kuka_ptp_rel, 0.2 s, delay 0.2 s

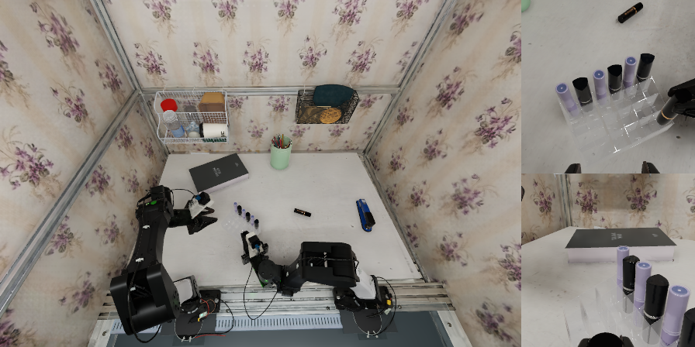R joints 82 125 45 79 54 3, 199 116 104, 89 46 0, 46 -89 -3, 19. L joints 17 71 52 -62 55 77, 242 235 184, 34 -76 -55, -91 -41 0, 35. Camera -135 70 879, 64 -2 -77, -2 -100 1

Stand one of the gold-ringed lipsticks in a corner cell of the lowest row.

R: PTP_REL {A1 0.01, A2 -0.12, A3 -0.50, A4 -0.75, A5 -0.21, A6 -0.16}
R: GRIP(11.8)
L: GRIP(35.1)
